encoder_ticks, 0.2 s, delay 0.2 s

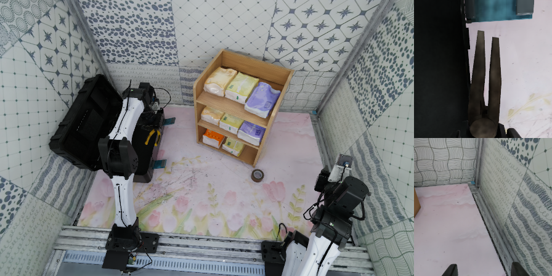R joints -32 29 45 -35 -9 -13, 219 -403 295, 87 -36 -34, -32 -93 17, 46. L joints -2 127 128 -82 6 1, 459 277 148, 13 -11 -99, -6 -99 10, 39. Camera -138 0 959, 57 4 -82, 7 -100 0
1687,2382,2563,1645,1945,1901,46,2031,3492,3501,1115,2116,2060,39

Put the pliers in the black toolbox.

1687,2382,2563,1645,1945,1901,45,2153,3524,3474,1177,2211,2144,27
